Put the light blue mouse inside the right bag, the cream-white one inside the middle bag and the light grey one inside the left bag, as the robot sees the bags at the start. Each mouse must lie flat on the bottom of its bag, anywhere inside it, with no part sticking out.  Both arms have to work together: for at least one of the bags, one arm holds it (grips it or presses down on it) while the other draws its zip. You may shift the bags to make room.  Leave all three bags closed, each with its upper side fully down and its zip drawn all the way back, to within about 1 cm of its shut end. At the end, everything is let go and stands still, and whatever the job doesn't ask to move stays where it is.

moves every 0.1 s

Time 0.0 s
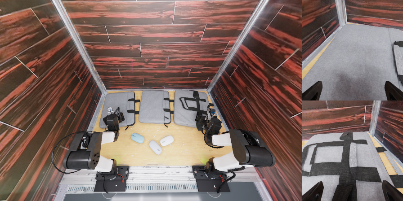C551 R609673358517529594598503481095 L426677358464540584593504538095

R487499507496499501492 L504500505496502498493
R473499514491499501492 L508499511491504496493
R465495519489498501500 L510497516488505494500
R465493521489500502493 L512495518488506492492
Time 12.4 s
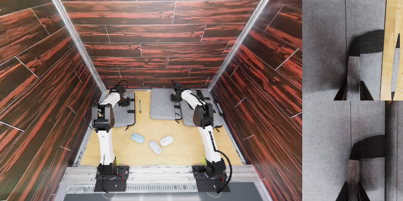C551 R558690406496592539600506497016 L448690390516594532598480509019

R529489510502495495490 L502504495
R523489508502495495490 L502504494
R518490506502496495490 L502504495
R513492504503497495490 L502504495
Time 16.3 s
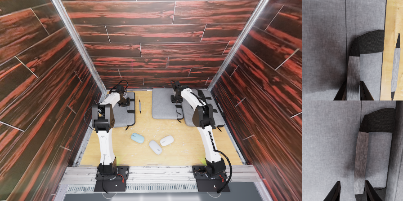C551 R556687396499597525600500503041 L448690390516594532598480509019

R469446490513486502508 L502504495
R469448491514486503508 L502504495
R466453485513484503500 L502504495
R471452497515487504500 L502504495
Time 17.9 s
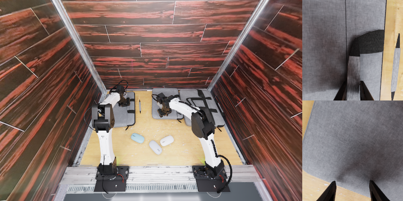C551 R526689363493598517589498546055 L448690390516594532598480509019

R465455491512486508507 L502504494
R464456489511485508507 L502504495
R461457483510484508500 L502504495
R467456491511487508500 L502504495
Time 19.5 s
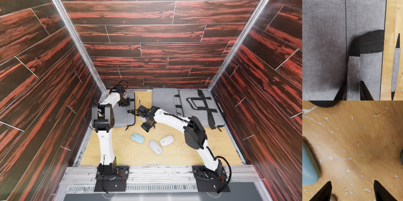C551 R494685333487599510561500580069 L448690390516594532598480509019

R466474481504486506507 L502504495
R466475479503485506507 L502504495
R463473478503484507500 L502504495
R467472483504486507500 L502504494
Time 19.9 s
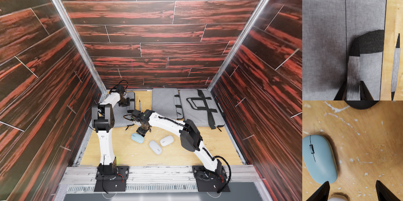C551 R487686325488599507552501586076 L448690390516594532598480509019

R471476485504489507500 L502504495
R474479489504492507500 L502504495
R475480492504493508500 L502504495
R475479493504494508500 L502504495
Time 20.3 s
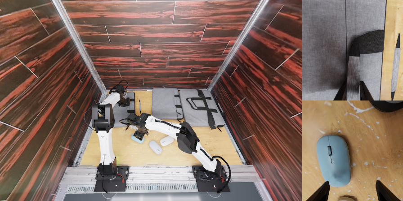C551 R483688320489599505546501589076 L448690390516594532598480509019

R476477494504494509500 L502504495
R477475496504495509500 L502504495
R478475497504496509500 L502504495
R478475498505496509500 L502504494
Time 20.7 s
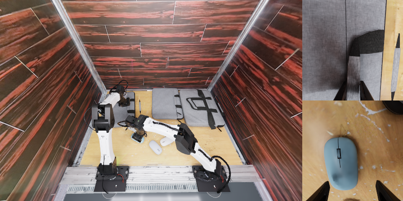C551 R480689317489599504544501590076 L448690390516594532598480509019

R479476497504496509500 L502504495
R479476497504496509500 L502504495
R480474500504497510500 L502504495
R482472502505497510500 L502504495
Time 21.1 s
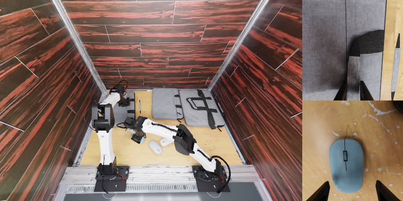C551 R479690316490599504543501590076 L448690390516594532598480509018

R483472503505498510500 L502504495
R483472503505498510500 L502504495
R483472503505498510500 L502504495
R483472504505498510500 L502504495
R485472504504498509500 L502504494
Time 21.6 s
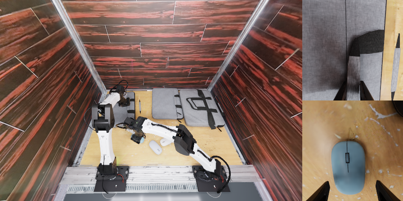C551 R478690316488599505542501591076 L448690390516594532598480509018

R488473504504498508500 L502504495
R491476503503498507500 L502504495
R495482502502499505500 L502504495
R498489501501499502500 L502504495
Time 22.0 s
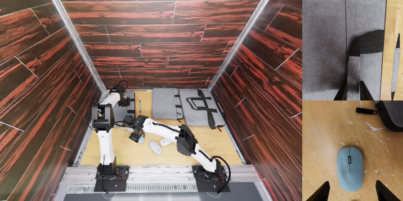C551 R475683317481598508542501591076 L448690390516594532598480509018

R500498500 L502504495
R501503499 L502504495
R503505498 L502504495
R503505498 L502504495
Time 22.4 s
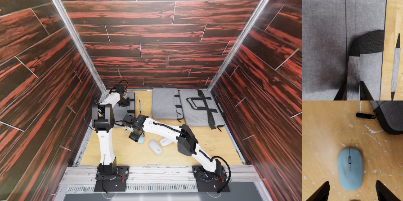C551 R474682317480598508541501591076 L448690390516594532598480509018

R502505498 L502504495
R502505499 L502504495
R501505499 L502504495
R500505499 L502504495
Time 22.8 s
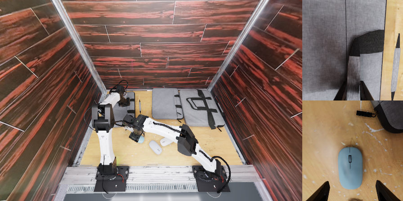C551 R475682317481598508541501591076 L448690390516594532598480509018

R500504500 L502504495
R500504500 L502504495
R500504500 L502504495
R500505500 L502504495
R501505500 L502504495
R499516499500499499500 L502504495
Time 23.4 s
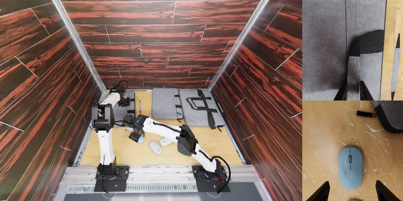C551 R475682317481598508541501591076 L448690390516594532598480509018

R498523498 L502504494
R497527497 L502504495
R498528498 L502504495
R498523500 L502504495
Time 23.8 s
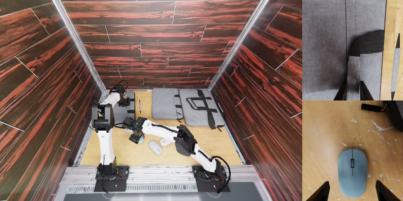C551 R474689315482598507540501591076 L448690390516594532598480509018

R498519501 L502504495
R499513502 L502505494
R499512502 L502504495
R500513501 L502504495
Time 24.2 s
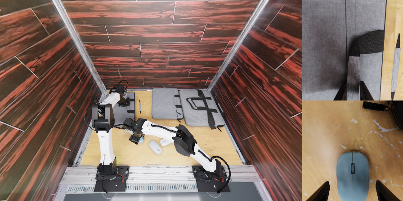C551 R474691316481598507540501591076 L448690390516594532598480509018

R501515501 L502504495
R502517500 L502504495
R502517500 L502504495
R502513501 L502504495
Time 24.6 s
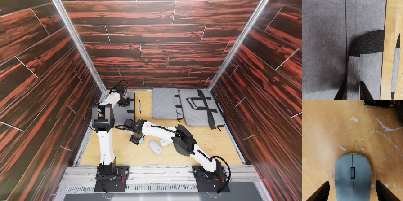C551 R474694316481598507540501591076 L448690390516594532598480509018

R501509501 L502504495
R501507501 L502504495
R502507501 L502504495
R502506500 L502504495
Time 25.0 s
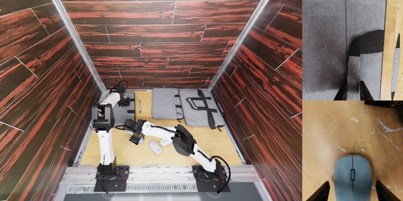C551 R473695316481598507540501591076 L448690390516594532598480509018

R502507500 L502504495
R502506500 L502504495
R502504501 L502504495
R501502501 L502504495
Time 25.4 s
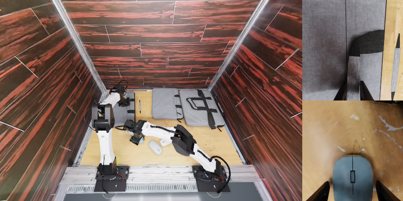C551 R474696316481598507540501591076 L448690390516594532598480509018

L502504495
L502504495
L502504495
L502504495
R501500501500500500495 L502504495
R501500501500500500495 L502504495
R501500501500500500490 L502504495
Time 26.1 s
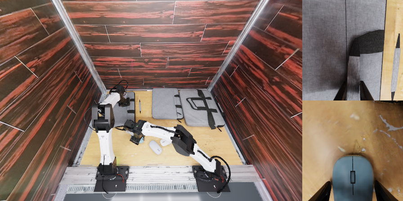C551 R474696316481598507540501592070 L448690390516594532598480509018

R500499500500500500490 L502504495
R500499500500500500490 L502504495
R500499500500500500490 L502504495
R500499500500500500490 L502504494
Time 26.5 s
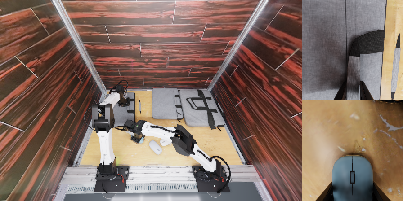C551 R474696316481598507540501592057 L448690390516594532598480509018

R500499500500500500490 L502504495
R500499500500500500495 L502504495
R500499500500500500495 L502504495
R500499500500500500495 L502504495
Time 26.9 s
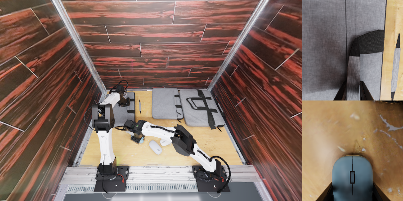C551 R474696316481598507540501592056 L448690390516594532598480509018

R500499500500500500505 L502504495
L502505494
L502504495
L502504495
L502504495
L502504495
L502504495
L502504495
L502504495
L502504495
L502504495
L502504495
R503476500 L502504495
R505452500 L502504494497501500490
R520442499500503501500 L502504495
R535440498501506503500 L502504495
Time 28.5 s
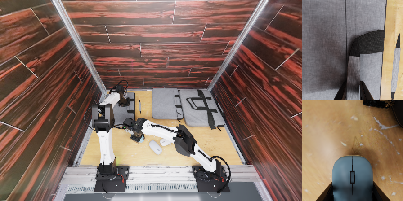C551 R476689315483598507540501592057 L448690390516594532598480509018

R549456497501509502500 L502504495
R550469500501512503500 L502504495
R543482503502513505500 L502504495
R524489504502510505500 L502504495
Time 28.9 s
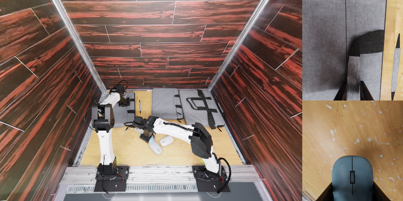C551 R495682313487599505548501588057 L448690390516594532598481509018

R522490504503510506500 L502504495
R523488505504511507500 L502504495
R536488503504512506500 L502504495
R525485506504510507500 L502504495
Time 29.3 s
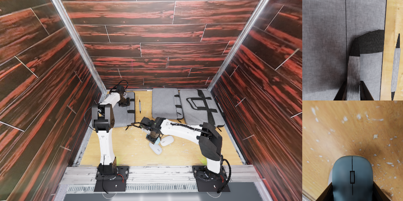C551 R506684312489599506555501584057 L448690390516594532598481509018

R523485508505510507500 L502504495
R525488506505511507500 L502504495
R537491503504512505500 L502504495
R527489504504510505500 L502504495
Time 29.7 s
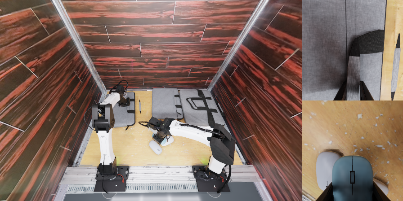C551 R517683312489599507562501579057 L448690390516594532598481509018

R525488506505510506500 L502504495
R527490506505511506500 L502504495
R538493502504512504500 L502504495
R528492504504510504500 L502504495
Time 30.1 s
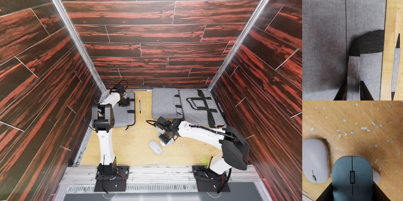C551 R528683312489599509569501573057 L448690390516594532598481509018

R527491505504510505500 L502504495
R530493504504510505500 L502504495
R539495502503512504500 L502504495
R528494502503509504500 L502504495
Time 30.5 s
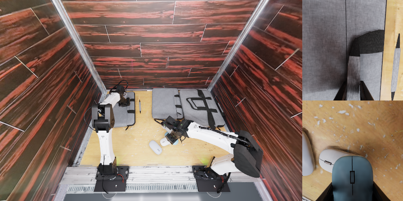C551 R539682312489599512575501566057 L448690390516594532598481509018

R526494502503509504500 L502504495
R531496501503509503500 L502504495
R540498498503510502500 L502504495
R529496500503508503500 L502504495
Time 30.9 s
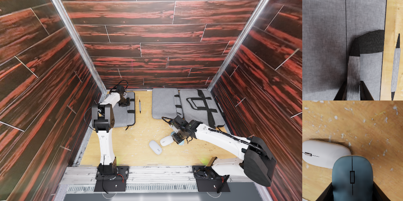C551 R550682312489599514582501557057 L448690390516594532598481509018

R528497499503507502500 L502504495
R532499499502507502500 L502504495
R541501497502508501500 L502504495
R531498499502506502500 L502504495
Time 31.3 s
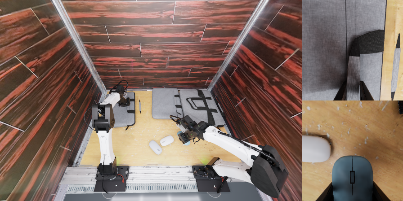C551 R561683313491598516588500548057 L448690390516594532598481509018

R528499497502504502500 L502504495
R531501497502505502500 L502504495
R540503495501507502500 L502504495
R529501496501504501500 L502504495
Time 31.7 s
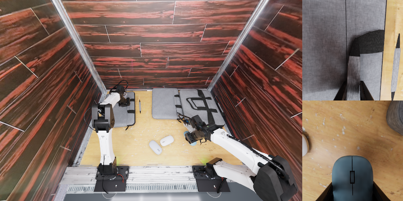C551 R572683313492598517591500541057 L448690390516594532598481509018

R527501496501503501500 L502504494497501500490
R529502496501503501500 L502504495
R539503495501506502500 L502504495
R528502495502503501500 L502504495
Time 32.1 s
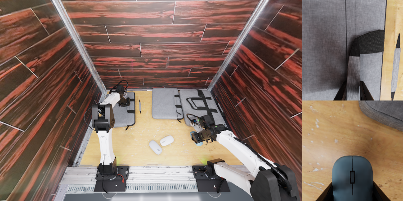C551 R585684312495598517595500530057 L448690390516594532598481509018

R526501495502502501500 L502504495
R528502496502502502500 L502504495
R538502496502505502500 L502504495
R526502497502502501500 L502504495
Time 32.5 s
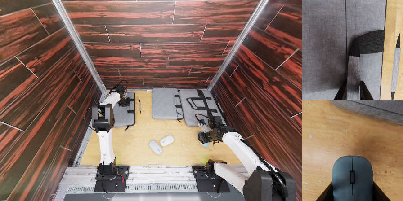C551 R597684312496598518598500521057 L448690390516594532598481509018

R523501497502500501500 L502504495
R526501497502501501500 L502504495
R537501497502505501500 L502504495497501500490
R526501499502502501500 L502504495
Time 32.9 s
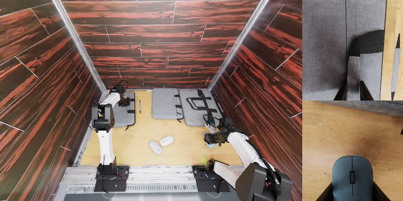C551 R608685309497599517599500513057 L448690390516594532598481509018

R525499502503501501500 L502504495
R530496506504502501500 L502504495
R540494508505505500500 L502504495
R530493509506503499500 L502504495
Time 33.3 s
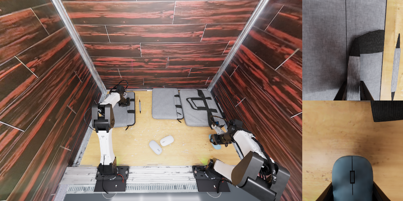C551 R618686308497599515600502506057 L448690390516594532598481509018

R529498509506502499500 L502504495
R529501508506502499500 L502504495
R532504508505504499500 L502504495497501500490
R525500509506502498500 L502504495497501500490
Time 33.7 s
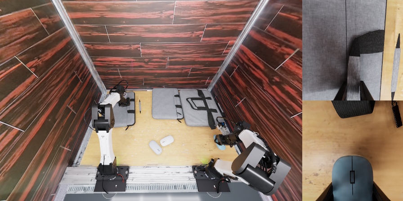C551 R627688307497599515600503500057 L448690390515594532598481509018

R515504511506500498500 L502504495497501500490
R509507510506498498500 L502504495497501500490
R506511509505498499500 L502504495
R504512506505499499500 L502504495
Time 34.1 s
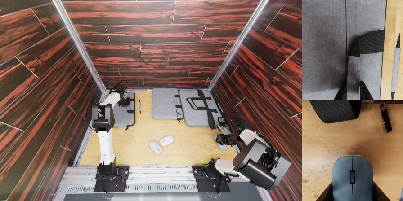C551 R630691309499599517600501501057 L448690390515594532598481509018

R502511504504500500500 L502504494497501500490
R500507504504500500500 L502504495
R500506505504500500500 L502504495497501500490
R499508504504499500500 L502504495
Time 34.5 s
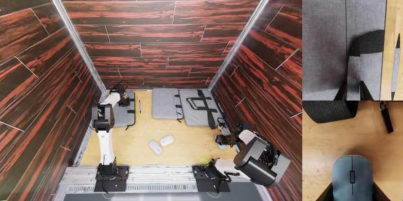C551 R631693310500598518600500501057 L448690390515594532598481509018

R498510503503499501500 L502504495497501500490
R497510503503500501500 L502504495
R498507503503500501500 L502504495497501500490
R498503503503500501500 L502504495497501500490
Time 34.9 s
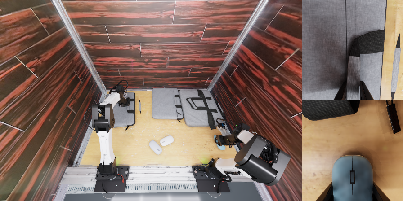C551 R631696309499598518600500501057 L448690390515594532598481509018

R498501503503500501500 L502504495497501500490
R498501502503500501500 L502504495497501500490
R498501502503500501500 L502504495497501500490
R498501502503500501500 L502504495497501500490
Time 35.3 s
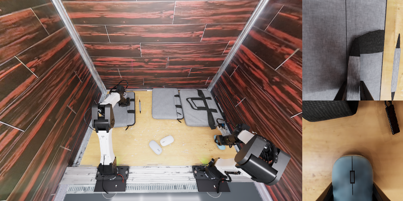C551 R631696310499598519600500501057 L448690390515594532598481509018

R497501502 L502504494497501500490
R497501501 L502504495497501500490
R498500500 L502504495497501500490
R498500500 L502504495497501499490
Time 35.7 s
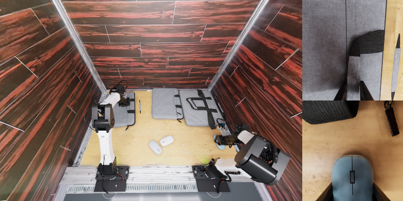C551 R631696310499598520600501501057 L448690390515594532598481509018

R498500500 L502504495497501499490
R498500500 L502504495497501500490
R498500500 L502504495497501500490
R498500500 L502504495497501499490
R498500500 L502504495497501500490
R498500499 L502504495497501500490
L502504495497501499490
L502504495497501500490
L502504495497501500490
L502504495497501500490
L502504495497501499490
L502504495497501499490
L502504495497501500490
L502504495497501500490
L502504495497501500490
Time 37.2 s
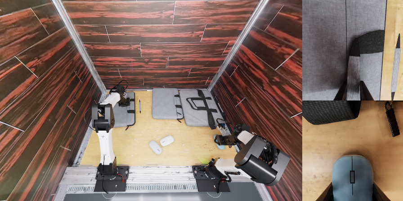C551 R631696310499598521600501502057 L448690390515594532598481510018

R500499501500500500520 L502504495497501499490
R500497500500500500520 L502504495497501499490
R501477500500500499512 L502504495497501500490
R503456500 L502504495497501500490
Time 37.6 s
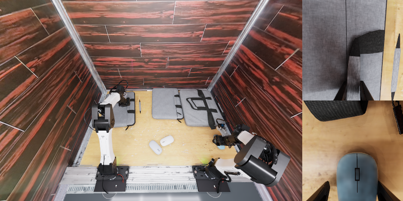C551 R629694309496598520600503502075 L448690390515594532598481510018

R502448503500494496500 L502504495497501499490
R498451503500488496500 L502504495497501499490
R485469498496482497500 L502504495497501500490
R474481495494477498500 L502504495497501499490
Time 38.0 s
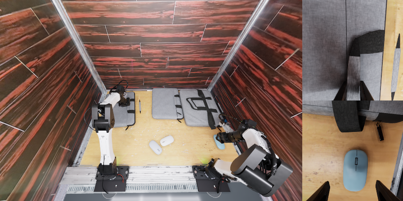C551 R629682311498597523600500509075 L448690390515594532598481510018

R468487496495474496500 L502504495497501499490
R468489498497473495500 L502504495497501499490
R466493499497473494500 L502504495497501499490
R464498497496474494500 L502504495497501500490
